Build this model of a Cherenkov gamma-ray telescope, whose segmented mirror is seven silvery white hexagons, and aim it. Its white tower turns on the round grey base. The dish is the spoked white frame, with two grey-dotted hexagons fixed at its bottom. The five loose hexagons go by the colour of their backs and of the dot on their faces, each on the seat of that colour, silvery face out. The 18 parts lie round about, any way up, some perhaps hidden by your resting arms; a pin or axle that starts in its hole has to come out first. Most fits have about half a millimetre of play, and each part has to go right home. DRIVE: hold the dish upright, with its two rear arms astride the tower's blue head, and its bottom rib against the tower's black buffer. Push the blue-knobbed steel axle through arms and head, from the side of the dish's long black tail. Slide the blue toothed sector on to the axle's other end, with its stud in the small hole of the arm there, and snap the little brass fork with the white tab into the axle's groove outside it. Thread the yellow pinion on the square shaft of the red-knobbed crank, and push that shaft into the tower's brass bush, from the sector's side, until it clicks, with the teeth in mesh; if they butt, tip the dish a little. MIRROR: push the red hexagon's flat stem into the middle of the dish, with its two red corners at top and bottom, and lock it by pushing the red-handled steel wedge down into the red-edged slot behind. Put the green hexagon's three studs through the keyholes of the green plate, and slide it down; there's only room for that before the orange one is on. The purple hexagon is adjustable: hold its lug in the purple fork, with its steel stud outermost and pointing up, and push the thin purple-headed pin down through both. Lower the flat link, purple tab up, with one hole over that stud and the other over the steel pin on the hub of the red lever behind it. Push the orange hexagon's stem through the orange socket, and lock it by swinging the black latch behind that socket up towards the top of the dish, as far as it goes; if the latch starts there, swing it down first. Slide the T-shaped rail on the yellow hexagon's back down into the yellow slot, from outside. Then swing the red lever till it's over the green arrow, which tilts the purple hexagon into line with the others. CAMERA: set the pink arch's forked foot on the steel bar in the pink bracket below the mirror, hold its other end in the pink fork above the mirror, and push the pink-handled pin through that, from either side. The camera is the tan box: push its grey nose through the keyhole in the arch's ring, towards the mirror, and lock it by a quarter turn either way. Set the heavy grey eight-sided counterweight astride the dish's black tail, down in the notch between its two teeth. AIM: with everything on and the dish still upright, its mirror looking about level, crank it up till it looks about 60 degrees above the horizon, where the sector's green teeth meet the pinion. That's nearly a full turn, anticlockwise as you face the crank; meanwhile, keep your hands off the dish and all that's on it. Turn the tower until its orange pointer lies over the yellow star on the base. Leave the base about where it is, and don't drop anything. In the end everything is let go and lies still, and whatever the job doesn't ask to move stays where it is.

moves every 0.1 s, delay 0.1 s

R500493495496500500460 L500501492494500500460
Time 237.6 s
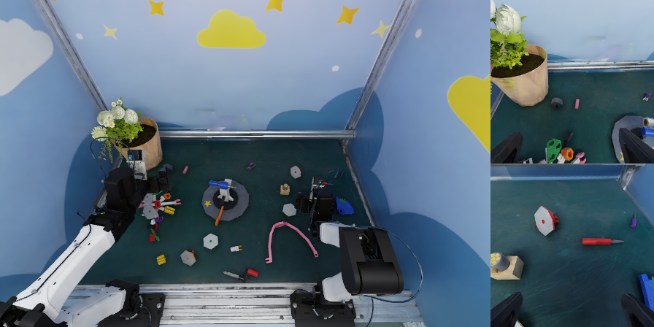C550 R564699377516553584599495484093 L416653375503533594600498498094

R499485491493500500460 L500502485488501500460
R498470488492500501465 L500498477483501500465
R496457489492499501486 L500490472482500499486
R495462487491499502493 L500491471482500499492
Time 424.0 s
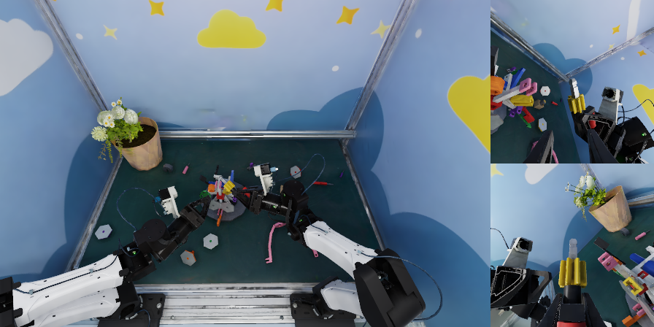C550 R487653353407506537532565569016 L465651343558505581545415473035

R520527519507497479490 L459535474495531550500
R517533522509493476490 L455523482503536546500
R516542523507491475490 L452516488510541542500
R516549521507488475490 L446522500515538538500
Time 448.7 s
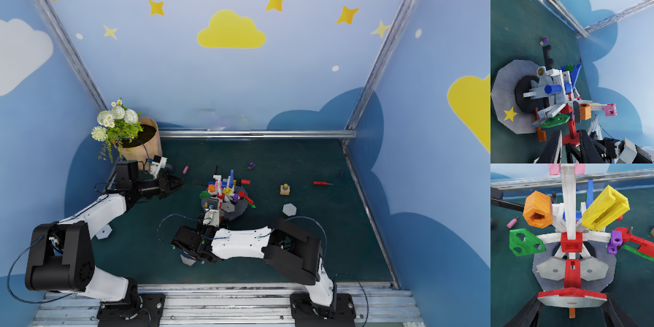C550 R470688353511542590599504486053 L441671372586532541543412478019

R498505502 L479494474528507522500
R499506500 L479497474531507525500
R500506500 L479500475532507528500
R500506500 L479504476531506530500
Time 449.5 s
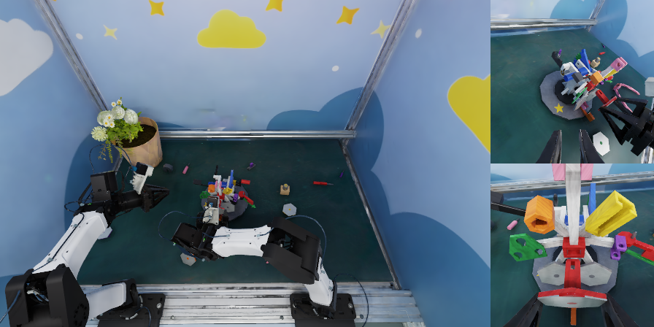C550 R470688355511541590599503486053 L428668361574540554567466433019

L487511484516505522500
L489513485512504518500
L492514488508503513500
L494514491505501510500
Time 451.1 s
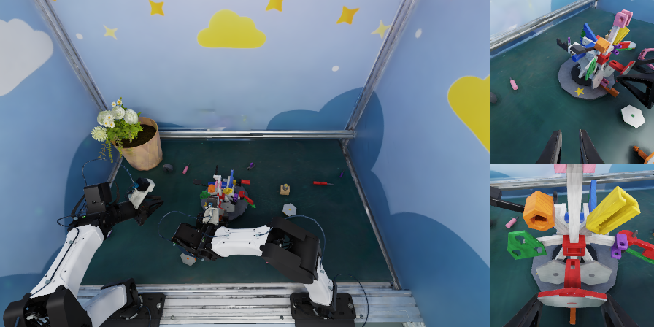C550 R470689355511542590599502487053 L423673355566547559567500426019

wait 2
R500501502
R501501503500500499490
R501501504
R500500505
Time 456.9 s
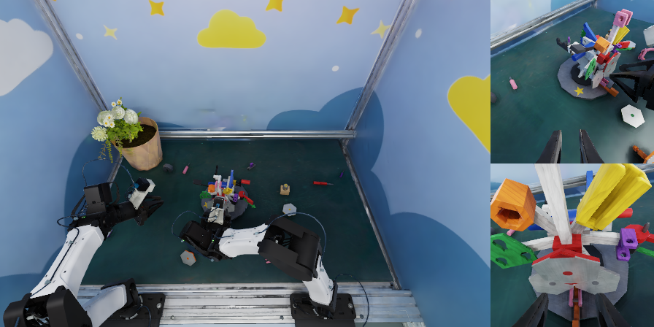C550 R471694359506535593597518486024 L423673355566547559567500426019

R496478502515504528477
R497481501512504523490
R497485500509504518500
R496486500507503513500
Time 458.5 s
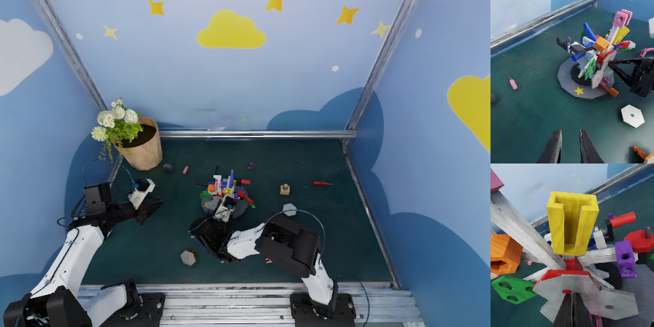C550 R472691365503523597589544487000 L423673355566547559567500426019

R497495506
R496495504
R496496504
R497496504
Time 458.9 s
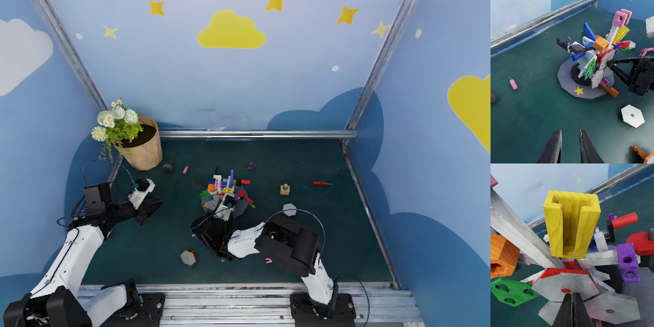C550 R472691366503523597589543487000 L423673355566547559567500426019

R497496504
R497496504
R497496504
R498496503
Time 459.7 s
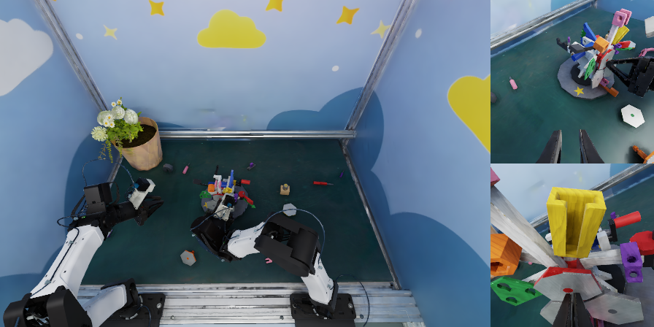C550 R472691366501524597589544488000 L423673355566547559567500426019

R499496503
R499497502
R499496502
R500497502
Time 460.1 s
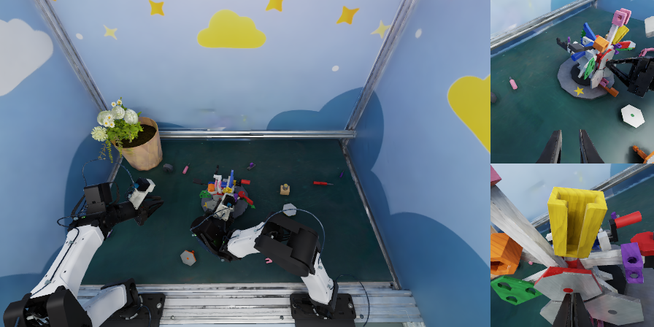C550 R471691366501523597589544488000 L423673355566547559567500426019

R500497502
R499497502
R500497502
R499496502
R500497502
R499498499
R499500495500500500500
R499501492
R500501489
R500500481
R501499473499501499500
R510500465495501490533
R519499459491500481533
R534490459488500471522
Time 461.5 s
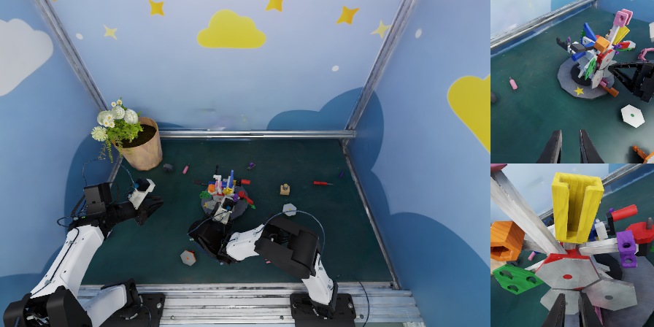C550 R471692362502526596590542487022 L423673355566547559567500426019

R546485461487500463500
R556483468485498457500
R562485474484497453500
R567489483481494450500
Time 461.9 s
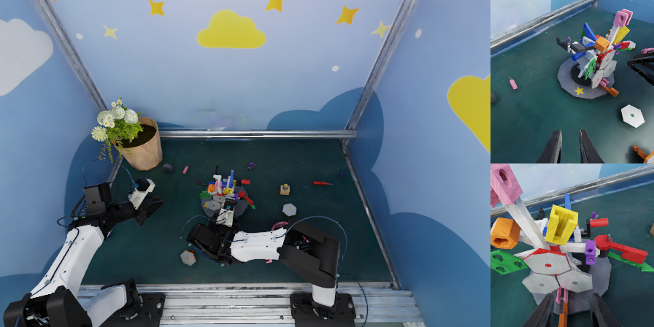C550 R481686354509537593598515484033 L423673355566547559567500426019

R567492491477492449500
R569495499474490449500
R567496502471487450500
R565498506469484452500
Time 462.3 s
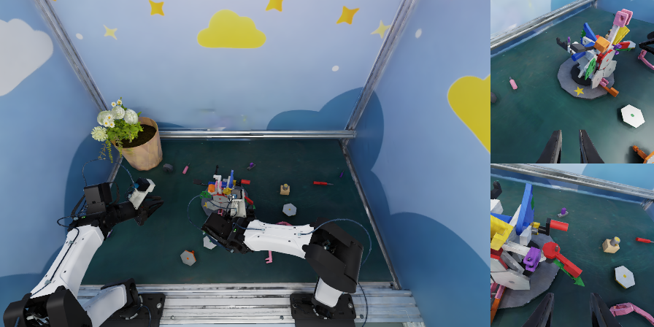C550 R502683357526550583594466491033 L423673355566547559567500426019

R563499509466481454500
R561501512464479458500
R558503514462477461500
R555506517460475465500
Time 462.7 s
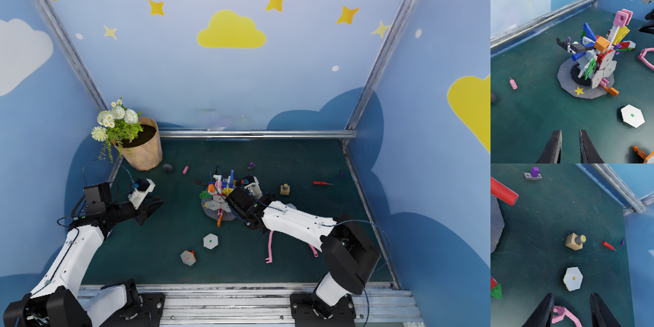C550 R520682364538561570578438512033 L423673355566547559567500426019

R553508519459474469500
R550514522456472473500
R549521522453471475500
R546526522451469480500
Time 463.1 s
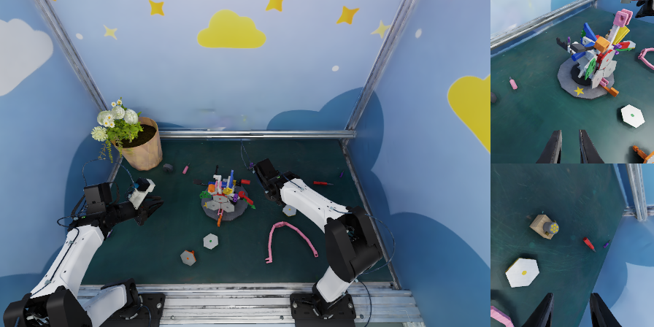C550 R540683377545572552557431546033 L423673355566547559567500426019

R544527521450468485500
R540530519449468491500
R537533517449469495500
R529536513452471500500
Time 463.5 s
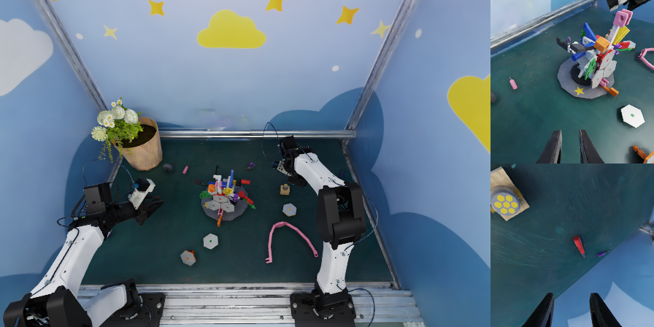C550 R559689393546584530536451580033 L423673355566547559567500426019

R522537508455474503500
R512533501461478504500
R505530495467481505500
R498524488473485504500
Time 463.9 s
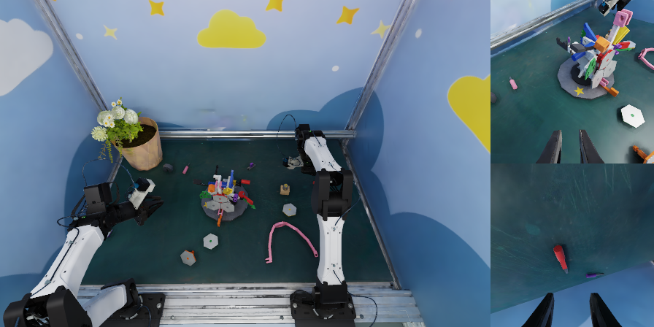C550 R571699407540591513520478595033 L423673355566547559567500426019

R494520486478489504500
R493519481482492503500
R493521477484495502500
R491517474485496501500
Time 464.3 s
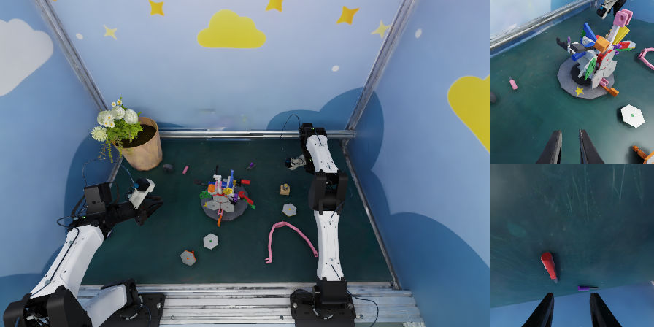C550 R574704410536593507512488599033 L423673355566547559567500426019

R490515475487497500500
R488513477488497500500
R488511478488497500500
R488506482490497500500
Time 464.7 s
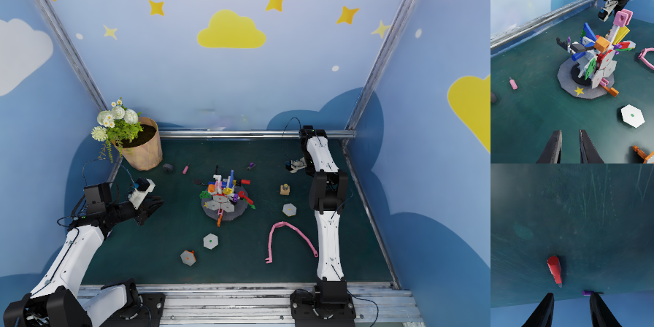C550 R575707408536593504511491599033 L423673355566547559567500426019

R488505482491497500500
R491505483492498500500
R492504485493498500500
R494499491496499500500
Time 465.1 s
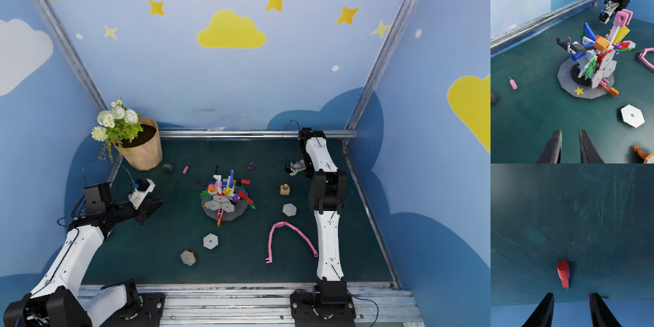C550 R573709405536593499510497599033 L423673355566547559567500426019

R497495496
R500495498
R501495501
R501496502
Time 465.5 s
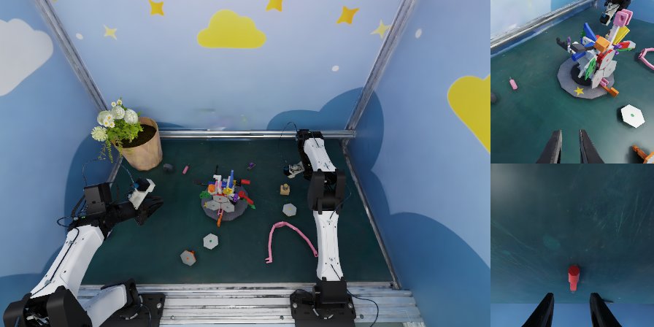C550 R572709403536593496509501600033 L423673355566547559567500426019

R501496502
R501496502
R500496502
R500496502
R500496502
R501496502
R500497502
R500498502
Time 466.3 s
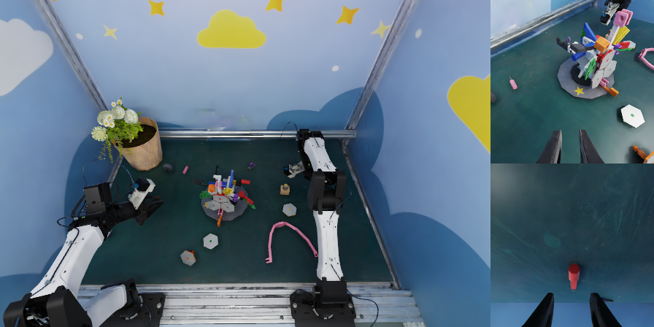C550 R572708403536593497509500600033 L423673355566547559567500426019

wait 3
R501504503
R503507504502500500500
R505513504
R506518502
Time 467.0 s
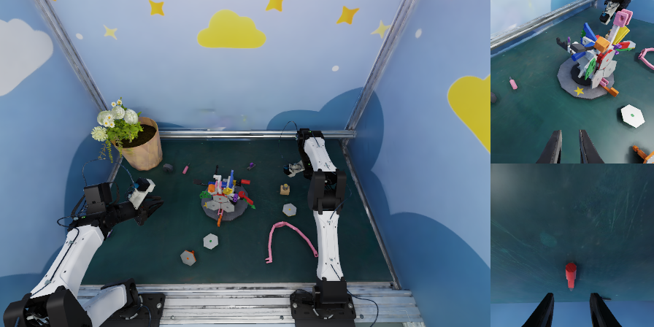C550 R572709404536593498509498600033 L423673355566547559567500426019

R506516501
R507514501
R507511500
R506512498
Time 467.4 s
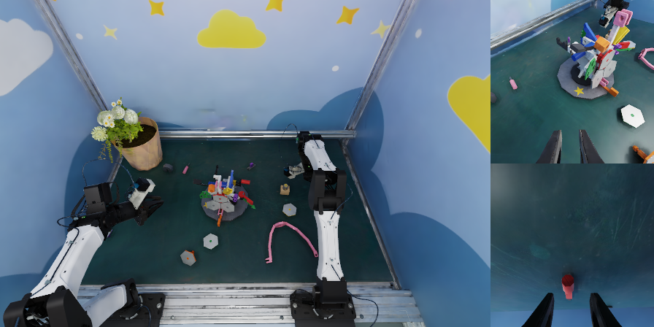C550 R573714405536593499510497599033 L423673355566547559567500426019

R505510498
R505508498499499500500
R505508497
R505507496498499500500
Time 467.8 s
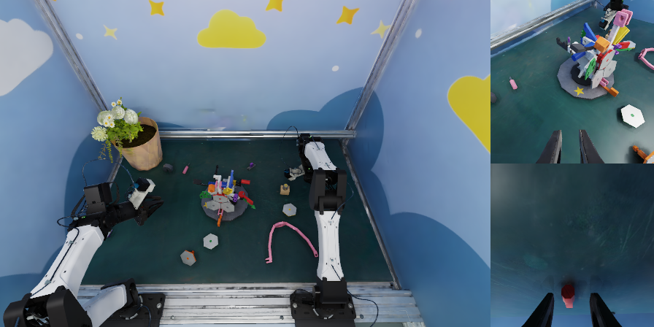C550 R574716405536593499510497599033 L423673355566547559567500426019

R505506496
R504504498
R503504497
R503504497
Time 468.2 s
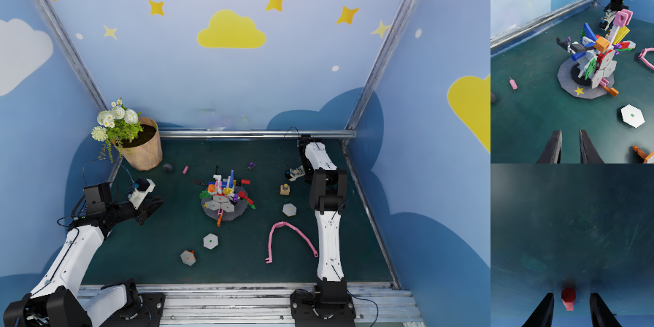C550 R574717404536593499510497599033 L423673355566547559567500426019

R503504497
R503504497
R502504497
R501504497
R500503497
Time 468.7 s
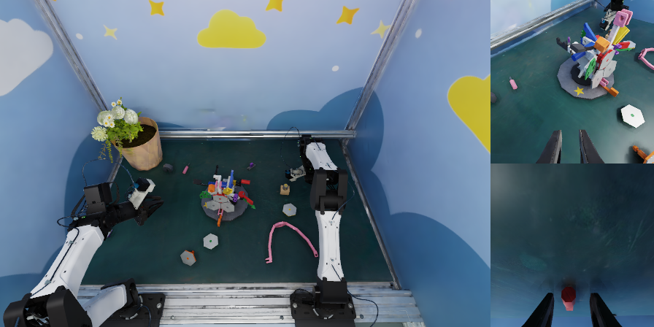C550 R575717404536593498509498600033 L423673355566547559567500426019

R500502498
hold
hold
hold
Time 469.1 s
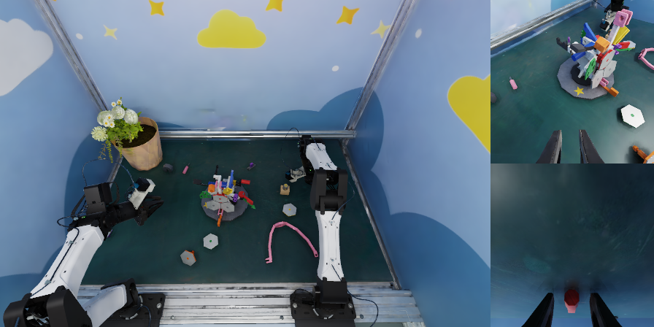C550 R575717404536593498509499600033 L423673355566547559567500426019

R502501500
R503501500
R503501500
R502501499
R501501500500501500467
R500500500500501499467
R500499501500501499487
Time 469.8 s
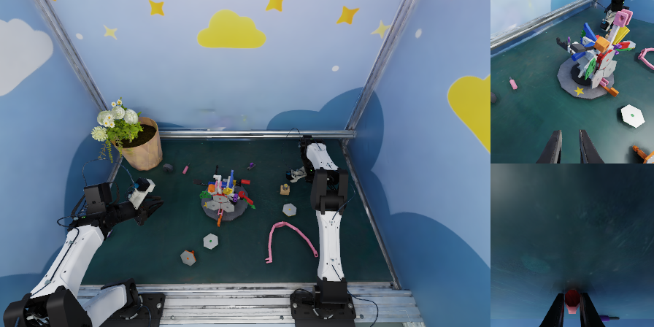C550 R576718403536593497509499600013 L423673355566547559567500426019

R500499500500501500489
R500499501500500500489
R500500500500500500489
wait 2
R500497499
R499494498499500500490
R500485499
R500476501
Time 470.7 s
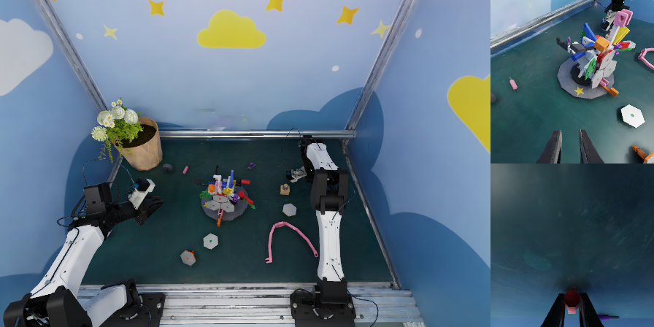C550 R576717403536593497509499600012 L423673355566547559567500426019

R500482500
R500493496
R499505491496500500490
R499507493497500500490
